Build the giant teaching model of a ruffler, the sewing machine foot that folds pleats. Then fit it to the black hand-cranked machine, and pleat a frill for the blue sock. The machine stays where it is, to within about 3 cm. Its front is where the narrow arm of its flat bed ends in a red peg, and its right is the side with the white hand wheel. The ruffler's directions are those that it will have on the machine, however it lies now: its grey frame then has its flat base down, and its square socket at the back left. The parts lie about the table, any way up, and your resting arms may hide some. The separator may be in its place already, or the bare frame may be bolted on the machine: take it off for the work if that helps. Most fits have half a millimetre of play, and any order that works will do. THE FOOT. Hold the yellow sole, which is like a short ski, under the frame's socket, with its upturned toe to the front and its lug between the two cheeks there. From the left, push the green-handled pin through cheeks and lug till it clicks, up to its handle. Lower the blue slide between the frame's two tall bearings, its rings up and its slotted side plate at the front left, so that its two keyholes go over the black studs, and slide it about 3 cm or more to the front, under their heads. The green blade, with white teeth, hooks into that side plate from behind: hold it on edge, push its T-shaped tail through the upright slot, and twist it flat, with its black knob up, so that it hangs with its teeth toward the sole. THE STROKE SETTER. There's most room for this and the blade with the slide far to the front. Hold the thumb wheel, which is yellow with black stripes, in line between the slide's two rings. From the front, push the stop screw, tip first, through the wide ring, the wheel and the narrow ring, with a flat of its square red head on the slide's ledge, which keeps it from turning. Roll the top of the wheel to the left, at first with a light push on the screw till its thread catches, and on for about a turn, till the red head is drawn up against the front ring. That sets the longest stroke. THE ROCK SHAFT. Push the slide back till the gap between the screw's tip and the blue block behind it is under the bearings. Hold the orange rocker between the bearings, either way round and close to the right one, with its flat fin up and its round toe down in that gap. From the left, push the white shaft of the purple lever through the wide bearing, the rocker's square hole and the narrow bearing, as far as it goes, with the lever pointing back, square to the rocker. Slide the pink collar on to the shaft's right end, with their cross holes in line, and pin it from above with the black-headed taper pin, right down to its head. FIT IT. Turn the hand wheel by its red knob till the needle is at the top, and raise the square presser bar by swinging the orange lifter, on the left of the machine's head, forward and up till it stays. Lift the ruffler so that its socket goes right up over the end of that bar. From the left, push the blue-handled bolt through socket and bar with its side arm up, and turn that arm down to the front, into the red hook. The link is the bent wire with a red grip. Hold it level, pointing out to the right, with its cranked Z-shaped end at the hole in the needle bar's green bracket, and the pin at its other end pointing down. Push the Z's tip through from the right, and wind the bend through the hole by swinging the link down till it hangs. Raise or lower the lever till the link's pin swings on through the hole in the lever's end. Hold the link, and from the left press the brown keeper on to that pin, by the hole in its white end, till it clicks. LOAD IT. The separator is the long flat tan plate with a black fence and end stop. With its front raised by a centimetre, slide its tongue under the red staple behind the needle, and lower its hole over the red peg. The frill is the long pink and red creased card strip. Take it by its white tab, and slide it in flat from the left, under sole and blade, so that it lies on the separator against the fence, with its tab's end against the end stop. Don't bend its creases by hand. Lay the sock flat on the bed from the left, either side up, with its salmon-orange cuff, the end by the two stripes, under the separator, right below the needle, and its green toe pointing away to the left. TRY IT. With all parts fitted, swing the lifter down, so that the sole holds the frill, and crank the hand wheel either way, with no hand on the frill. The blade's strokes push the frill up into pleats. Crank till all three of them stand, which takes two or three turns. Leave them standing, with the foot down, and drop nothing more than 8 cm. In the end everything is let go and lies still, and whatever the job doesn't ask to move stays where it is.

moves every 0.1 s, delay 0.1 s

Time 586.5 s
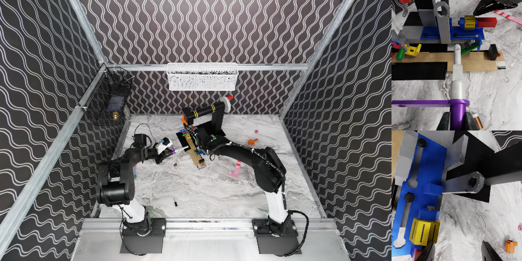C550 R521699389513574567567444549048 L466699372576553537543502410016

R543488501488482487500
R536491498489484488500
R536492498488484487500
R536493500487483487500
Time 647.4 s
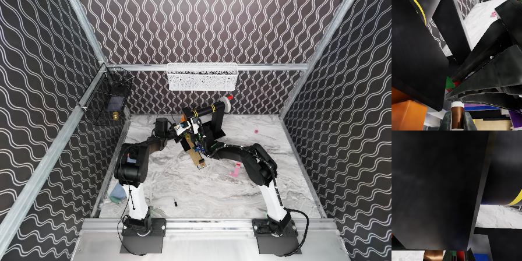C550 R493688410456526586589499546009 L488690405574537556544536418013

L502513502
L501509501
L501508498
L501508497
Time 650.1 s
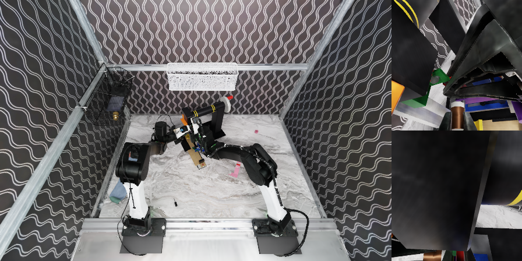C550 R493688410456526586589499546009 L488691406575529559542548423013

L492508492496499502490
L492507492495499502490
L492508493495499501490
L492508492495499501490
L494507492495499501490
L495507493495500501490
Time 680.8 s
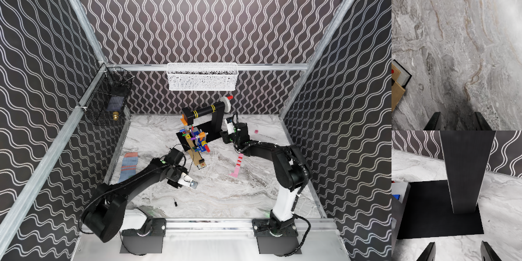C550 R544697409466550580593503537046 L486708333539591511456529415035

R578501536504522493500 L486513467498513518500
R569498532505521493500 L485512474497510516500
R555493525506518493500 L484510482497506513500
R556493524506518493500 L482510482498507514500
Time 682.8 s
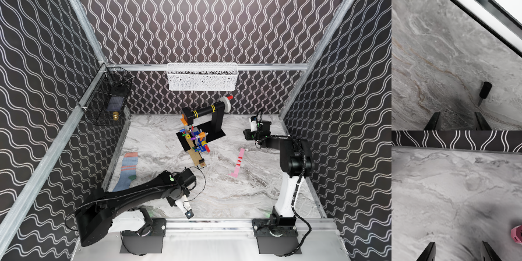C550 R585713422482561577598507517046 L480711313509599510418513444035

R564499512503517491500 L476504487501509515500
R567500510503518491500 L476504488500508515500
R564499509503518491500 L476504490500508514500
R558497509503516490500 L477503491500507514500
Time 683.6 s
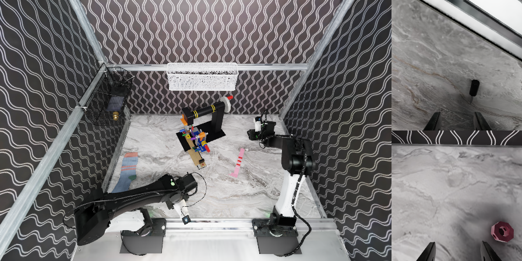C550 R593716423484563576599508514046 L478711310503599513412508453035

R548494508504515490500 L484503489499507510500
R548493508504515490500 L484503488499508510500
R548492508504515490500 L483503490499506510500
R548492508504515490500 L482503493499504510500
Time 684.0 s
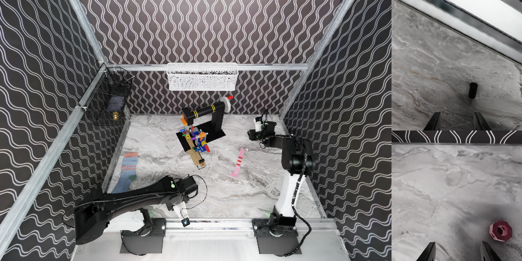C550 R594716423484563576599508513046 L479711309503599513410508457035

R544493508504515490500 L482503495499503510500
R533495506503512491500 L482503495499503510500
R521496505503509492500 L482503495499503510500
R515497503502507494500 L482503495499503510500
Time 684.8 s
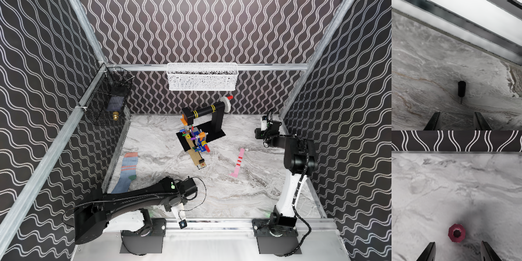C550 R606715425499561579600500501046 L475712307497599513409502459035

L498501499
R497500500
R497500500
R497501499
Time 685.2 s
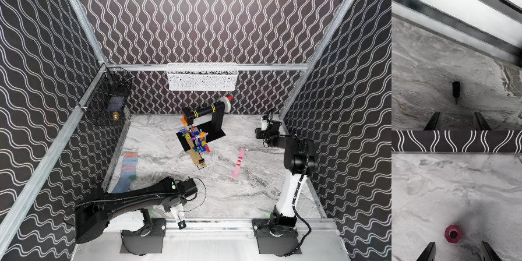C550 R607715425501561579600499500046 L474712307494599512408500460035

R498500499
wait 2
R501503503501505501500 L507505505501500497500
R503505507502510501500 L512510509503501494500
R500511509501510501500 L510517509503501495500
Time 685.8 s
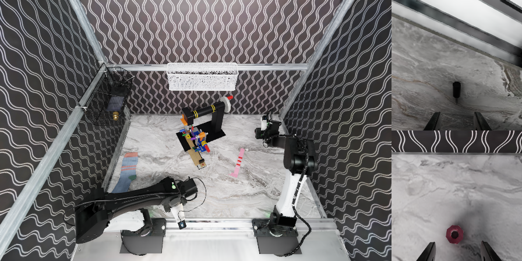C550 R607715425502560580600499499046 L474713307495599512408500460035

R498515509500508501500 L506519507502501496500
R498513508500506500500 L504517507
R500509508500505500500 L504514506501500498500
R502505508501504500500 L505511505
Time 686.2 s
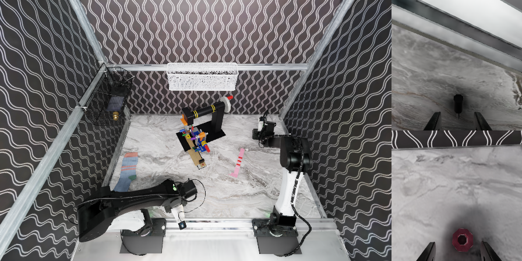C550 R604720427505561579600499494046 L474718308495599513408501460035

R503503508 L504510505
R503503507 L503508504
R502504506 L501507503500500499500
R502504505 L500506502
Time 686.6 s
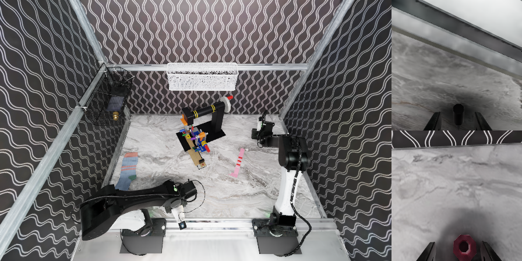C550 R604722429507561579600499492046 L474722308495599513408501460035

R502504504 L498506501499500500500
R502502503 L499504501
R502500503 L500502501
R502499503 L502501501
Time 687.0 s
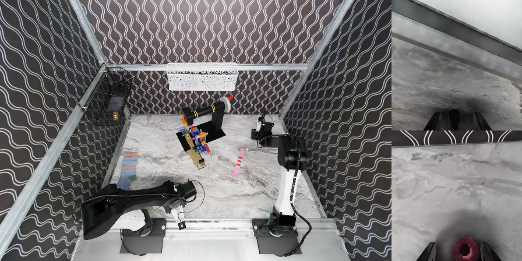C550 R604723429507561579600499492046 L473723308494599512408499460035

R502499503 L502500501
R502499503 L502500501
R502500502 L502500501
L502500501
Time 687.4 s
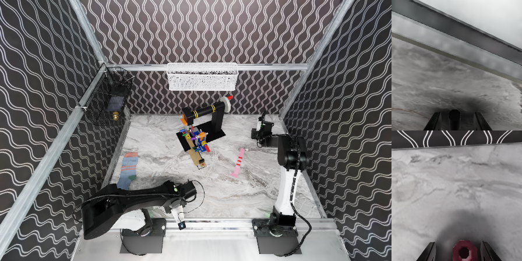C550 R604723430507561579600499491046 L473723308494599512408499460035

hold
hold
hold
hold
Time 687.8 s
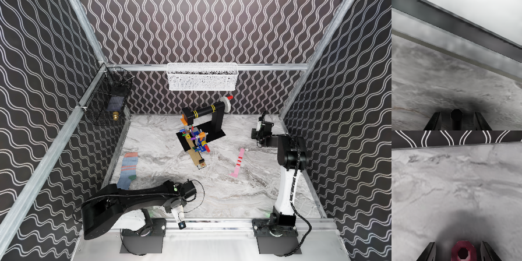C550 R605723430508561579600499491046 L473723308495599512408500460035

hold
R503498499499499500488 L500500500500500500466
R505497499499500500488 L500500500500500500466
R506498499499500500493 L500500500500500500486
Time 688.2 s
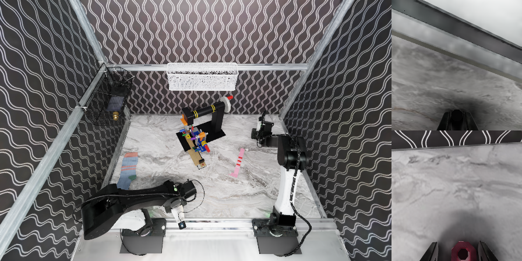C550 R605723430508560579600499491038 L474723308495599512408500460012

R504499498 L500500500500500500492
R503500497 L500500500501500500492
R503500497498499500466 L500500500501500500492
R503500497498499500466
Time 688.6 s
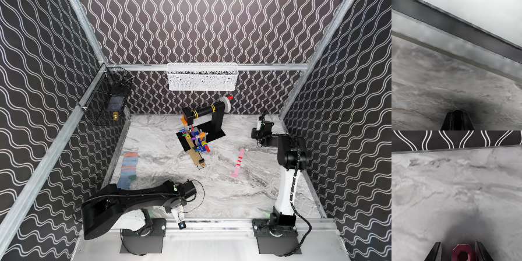C550 R605722431508560580600499491028 L474723308495599512408500460010

R503501497498499500481
R503501497499500500480
R502500497499500500480
R501501497
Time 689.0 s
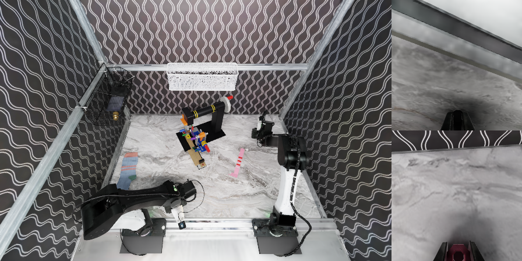C550 R605722431508560579600500490022 L473723308495599512408500460010

R501501497
R500501497
R500501497
R501501497
R500501497
R500501497
R500501497
R500501497
R500501497
R500501497
R500501498
hold
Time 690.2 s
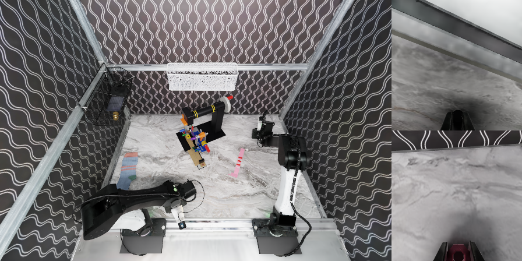C550 R605722430508560579600499491022 L473723308495599512408501460010

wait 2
R495498496496499503490 L494493497496500502491
R490497493494499505490 L488486493493500504491
R480486496495499512490 L499477502494498495491
R470475503499499519490 L514471512495497485491
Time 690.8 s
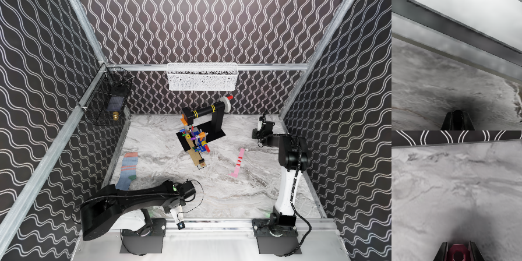C550 R605722428507564577600500490022 L471722308493599511409498459010

R460474508500499525490 L520472522495494479491
R451472512502498527490 L520477525494493477491
R446471514502498528490 L517481526494491477491
R445470513502498529490 L518482528495491475491
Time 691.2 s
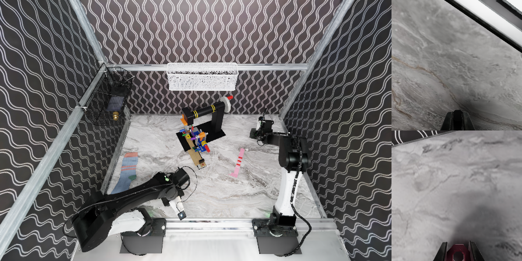C550 R597722426495570571597519488022 L473716314508599507416510447010

R447468512501499529490 L519480531496490474491
R448468510500499529490 L520479534497490473491
R448467509499499528490 L521479535497490473491
R448466508498499528490 L520479535497490472491
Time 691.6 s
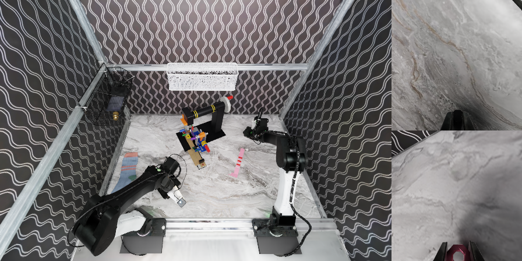C550 R583720425478571566590542485022 L473713323526597504430522432010

R448465506497499528490 L519478537497489472491
R448465504496499528490 L519477538498488472491
R449465502494499527490 L518476540499488472491
R449464500493499527490 L517475540499487471491
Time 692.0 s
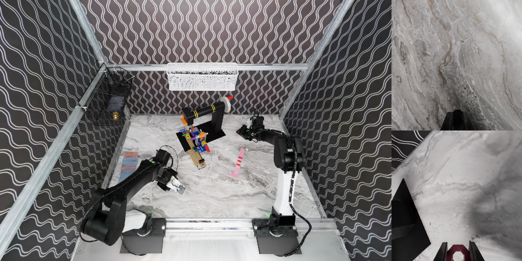C550 R571718423462570560577560478022 L475711332544590505448531420010

R450463499492499526490 L516474542498486471491
R450464497491499526490 L516473543498485471491
R451464495490498525490 L515472544499485471491
R452463494490498525490 L513471545500485471491
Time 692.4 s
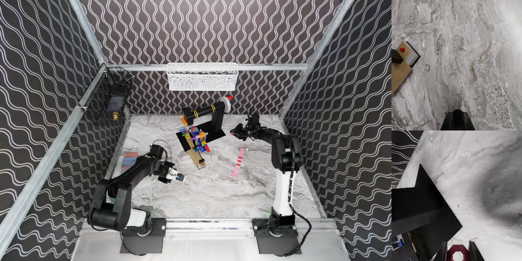C550 R560714420449569552564571469022 L476709341559580510467535412010

R453463492489498524490 L512469546500485471491
R454463490487498523490 L511468548500485471491
R454462489487498523490 L510467549501485471491
R455460488486498522490 L509466549501484471491
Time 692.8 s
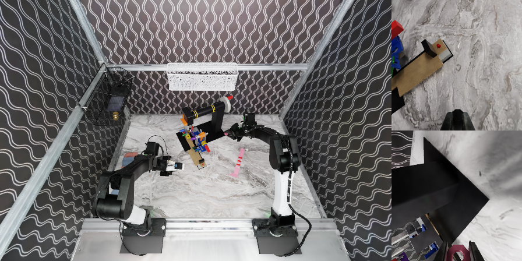C550 R548710415435565540547575454022 L477706353573566520495534406010

R456461486485497522490 L508464549502484471491
R457460485484497521490 L506465547502485471491
R464462491491496517490 L505467544501485471491
R471466496497496512490 L503468542501486471491
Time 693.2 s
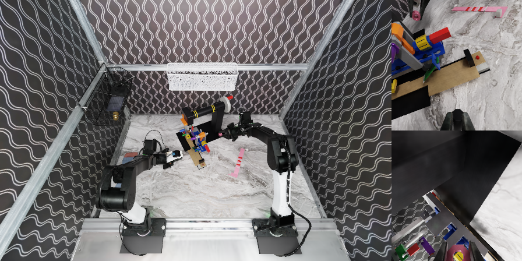C550 R537705410425560529534572440022 L479701365580549534521530407010

R477471502502497508490 L503466540502486471491
R480473506505498507490 L503465540503486472491
R477475507506498506490 L502465538503486473491
R473476506507498505490 L501465538503486473491
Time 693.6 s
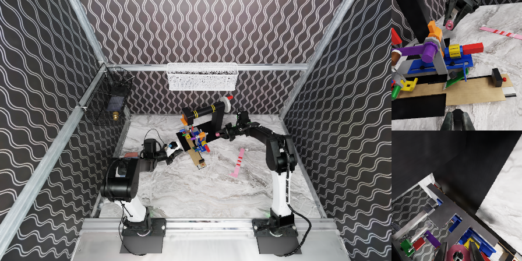C550 R534703408423558526531570435022 L479699374582534545541518411010

R470476506508498505490 L501475532502488479491
R470477507509498504490 L503486525501491484491
R475479507509498504490 L505487519504494490491
R479481507508498503490 L506486517506495494491
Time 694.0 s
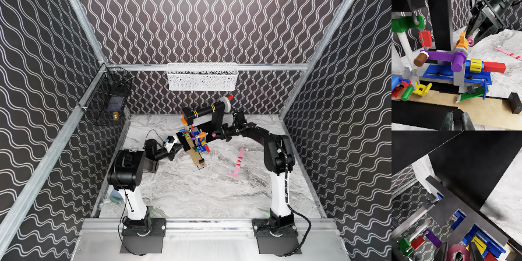C550 R527703406421557524531569435022 L480698383581521555556500417010

R485482508508499503490 L510482517508497497491
R489482509508499503490 L513482517509498498491
R490482510508499503490 L511483517509499499491
R491482510508499503490 L509483516509499499491
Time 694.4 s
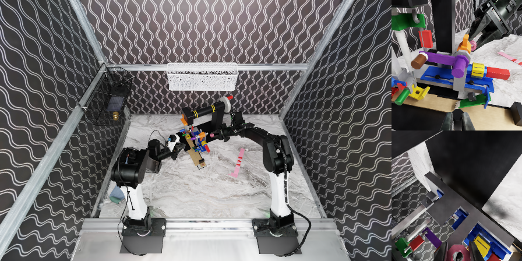C550 R525702406421557523531569435022 L483699385580520557559497419010

R491482510508499503490 L508483516509499499491
R491482510508499503490 L509483515509499499491
R492483509508499503490 L509485515509500499491
R493486507507499502490 L509484513509500499491
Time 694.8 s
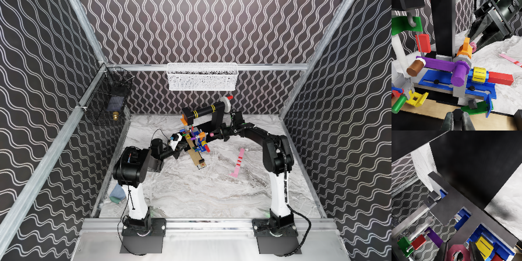C550 R524702407421556524530571436022 L486698387579520558559497419010

R496490504504499502490 L509484512510501499491
R498493502 L509482511510502499491
R500496501 L506482511510501499491
R500498500 L503482511510501499491
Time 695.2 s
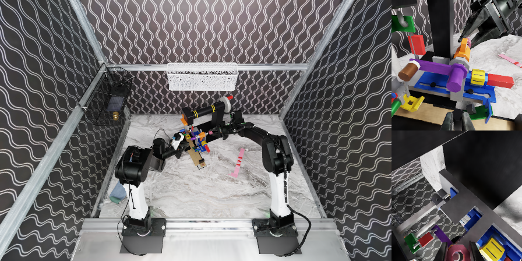C550 R522699409420553527530575440022 L488699387580520557558497419010

L502483510509501499491
L502484509509501499491
L502484509509501499491
L502484509509501499491
L502485507508501499491
